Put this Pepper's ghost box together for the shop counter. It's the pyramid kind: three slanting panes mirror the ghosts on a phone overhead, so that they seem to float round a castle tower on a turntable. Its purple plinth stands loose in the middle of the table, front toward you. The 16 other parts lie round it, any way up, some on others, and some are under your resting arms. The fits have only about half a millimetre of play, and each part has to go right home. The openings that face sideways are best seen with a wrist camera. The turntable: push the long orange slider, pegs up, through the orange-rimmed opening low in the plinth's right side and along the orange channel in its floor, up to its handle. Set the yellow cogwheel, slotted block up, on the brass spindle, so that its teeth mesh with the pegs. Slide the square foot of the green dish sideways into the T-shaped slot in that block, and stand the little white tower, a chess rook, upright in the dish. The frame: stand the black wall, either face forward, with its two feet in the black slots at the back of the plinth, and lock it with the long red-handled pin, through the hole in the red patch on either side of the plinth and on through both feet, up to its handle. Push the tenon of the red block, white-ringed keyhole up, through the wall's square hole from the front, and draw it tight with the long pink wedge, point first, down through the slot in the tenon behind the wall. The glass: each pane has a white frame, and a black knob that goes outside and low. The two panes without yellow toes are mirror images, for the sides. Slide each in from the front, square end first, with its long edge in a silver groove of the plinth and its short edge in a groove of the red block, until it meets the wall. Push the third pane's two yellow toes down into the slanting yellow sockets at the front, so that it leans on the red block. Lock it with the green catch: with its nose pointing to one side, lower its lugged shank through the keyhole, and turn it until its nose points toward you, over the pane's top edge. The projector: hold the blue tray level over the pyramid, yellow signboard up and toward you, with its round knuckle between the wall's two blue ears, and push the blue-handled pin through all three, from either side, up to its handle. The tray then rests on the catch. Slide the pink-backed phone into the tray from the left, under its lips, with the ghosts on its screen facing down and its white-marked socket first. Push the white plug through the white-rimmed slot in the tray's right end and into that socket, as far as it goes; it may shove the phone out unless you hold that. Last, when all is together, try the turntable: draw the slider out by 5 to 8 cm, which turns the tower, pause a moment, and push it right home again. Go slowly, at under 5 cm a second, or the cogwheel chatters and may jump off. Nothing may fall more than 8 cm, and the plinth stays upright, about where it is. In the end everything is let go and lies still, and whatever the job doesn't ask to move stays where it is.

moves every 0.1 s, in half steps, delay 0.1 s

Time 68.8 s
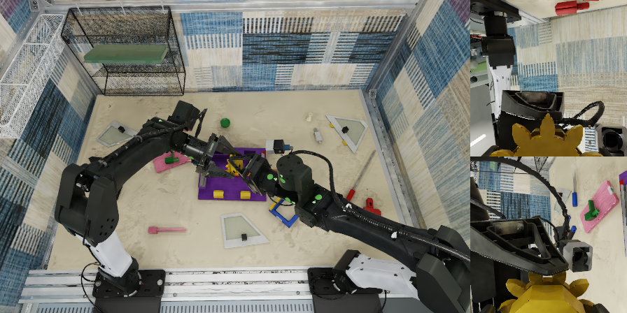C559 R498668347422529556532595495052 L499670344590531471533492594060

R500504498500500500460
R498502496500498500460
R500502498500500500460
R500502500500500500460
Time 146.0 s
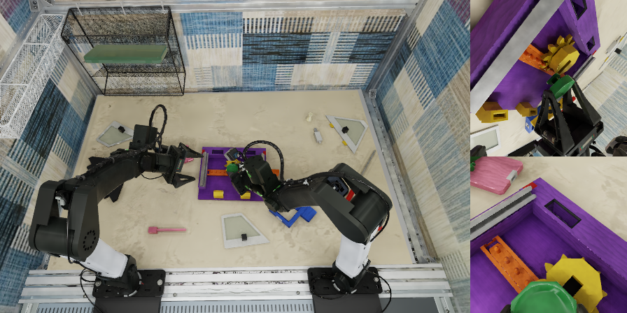C559 R494711366445555563573495568038 L467698360577560522537431562079

R502512496
R502512496
R502514496
R502514496
R502514496
R502512496
R502512496
R502514496
R502514496
R502514496
R502512496
R502512496
R502512496
R502514496
R500510496
R498506496
R500510496
R500512496494498496490
R500512496494498496490
R500512496494498496490
R500512496494500496490
R500512494494500496490
R500512496494498496490
R500512496494498496490
R500512496494498496490
R500512496494500496490
R500512496494500496490
R500512494494498496490
R500512494494498496490
R500512496494500496490
R500512496494500496490
R500512496494500496490
R500512494494500496490
R500510496496500498490
R498506496
R498510494
R500512494494498496490
R500512494494498496490
R498512494494498496490
R498512494494498496490
R498512494494498496490
R500512494494498496490
R500512494494498496490
R500512494494498496490
R500512494494498496490
R500512494494498496490
R500512494494498496490
R500512494494498496490
R498512494494498496490
R498512494494498496490
R500512494494498496490
R500512494494498496490
R500508498496500496490
R502504502498500498490
R502508504
R502510502494500496490
R502512504494500496490
R501512508494498494490
R501514510494498496490
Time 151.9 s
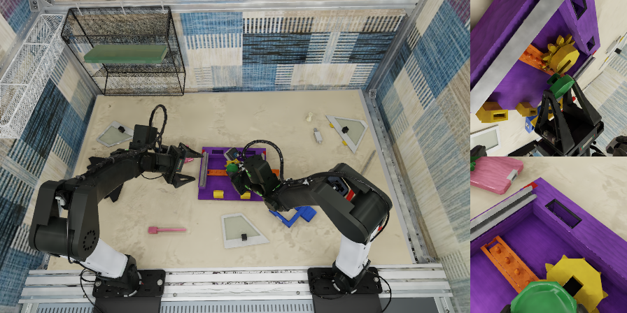C559 R493711366445556563573495568038 L467698360577560522537431562079

R499514510496498496490
R497502516
R494488522
R494488522
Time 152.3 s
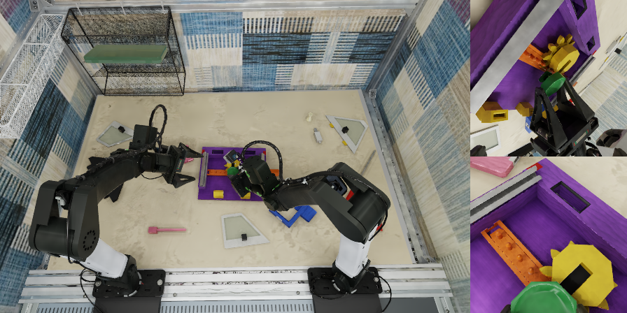C559 R494714365446560559571495570038 L467698360577560522537431562079

R494488522
R494488522504502502490
R494488522504502502490
R494488522504502502490
R496488522506502504490
R496488522506502504490
R496488522506502504490
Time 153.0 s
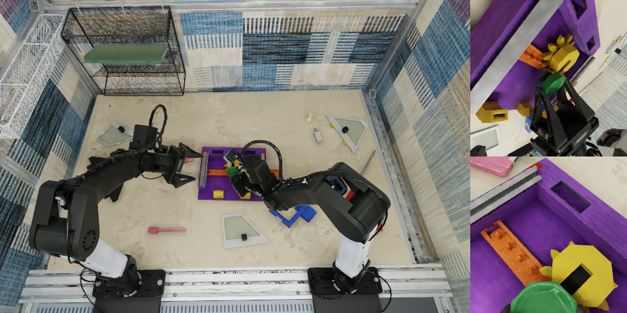C559 R494714365446560559571495570038 L467698360577560522537431562079

R496488522506502504490
R496488522506502504490
R496488522506502502490
R496488522506502502490
R496488522506502502490
R495492510
R494494502502504502490
R494496496
R498496498
R498496498502506502490
R498496498502508502490
R500496502500506502490
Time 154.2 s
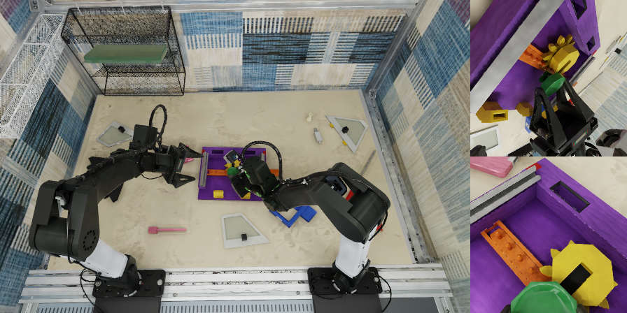C559 R494714364447560560572495569038 L467698360577560522537431562079

R499496510
R497490508
R494484506
R494484506
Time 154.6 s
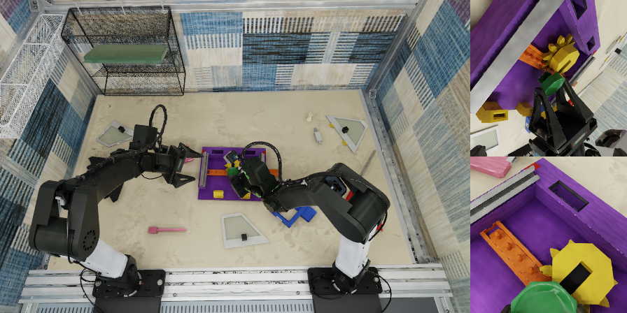C559 R494714364448560561573495568038 L467698360577560522537431562079

R494484506
R494484506
R494484506
R494486506
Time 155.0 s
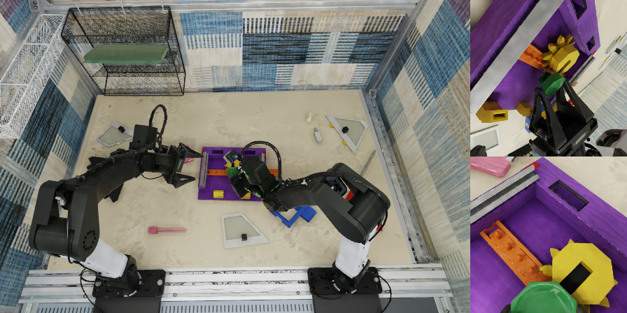C559 R494714364448560560573496568038 L467698360577560522537431562079

R494484506
R494484506
R494486506
R494484506
R494486506
R494484506
R494484506
R494484506
R494484506
R494486506
R494484506
R494486506
R491478507504504502490
R489472509506506504490
R491474511506506504490
R493474515504506504490
R493474515504504504490
R493474515504504504490
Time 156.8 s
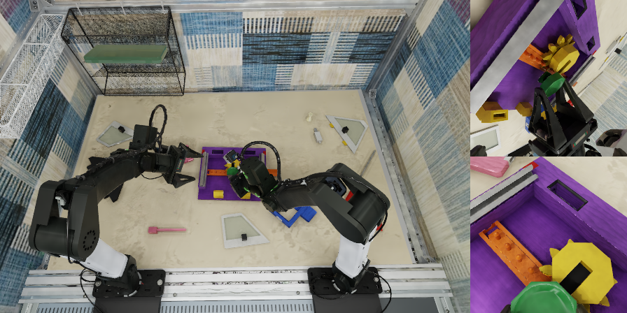C559 R494714364449561561574495567038 L467698360577560522537431562079

R493474515506504506490
R493474515506504506490
R493474515506504506490
R493474515506504506490
R493474515506504506490
R493474515506504506490
R493474515506504506490
R493474515506504506490
R493474515506504506490
R493474515506504506490
R493474515506504506490
R493474515506504506490
R493474515506504506490
R491470515508504507490
R491466515509504507490
R491468517508504507490
R490468519508504507490
R490468519508504507490
R490468519508504507490
R490468519508504507490
R490468519508504507490
R490468519508504507490
R490468519508504507490
R490468519508504507490
R490468519508504507490
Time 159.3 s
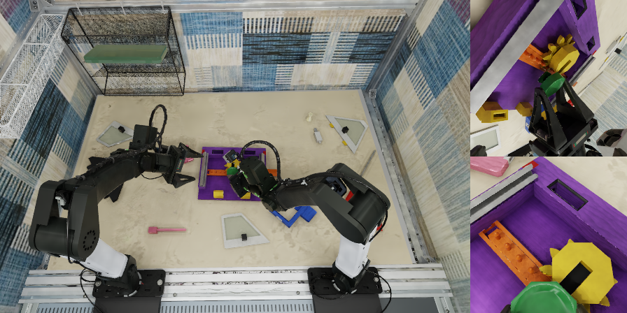C559 R494714364449561560574495567038 L467698360577560522537431562079

R490468519507504509490
R490468519507504509490
R490468519507504509490
R490468519508504507490
R490468519507504509490
R490468519507504509490
R490468519507504509490
R490466519509504509490
R490466521509504509490
R490464525509504509490
R490464527509504509490
R490464529509504509490
R488464531509502509490
R487464533509502509490
R487464537509502509490
R489464537511502509490
R489464535511504509490
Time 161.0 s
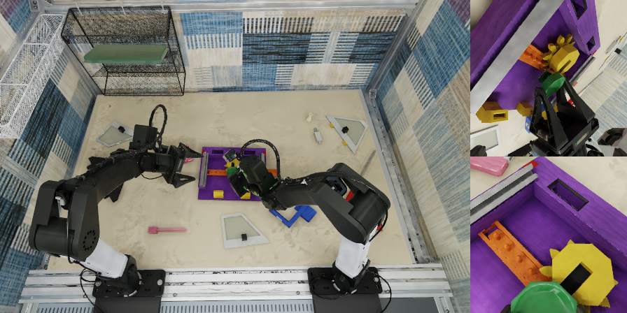C559 R494714365449562560574496567038 L467698360577560522537431562079

R487464535513504509490
R487466535513504509490
R487464535513504509490
R489464535513504509490
R489466535513504509490
R489464535513504509490
R487464535513504509490
R489464535513504509490
R489464535513504509490
R487464535513504509490
R489464535513504509490
R487464535513504509490
R489464535513504509490
R500500500500500500490
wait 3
R498498496504502500490
R497496492
R499494492506502500490
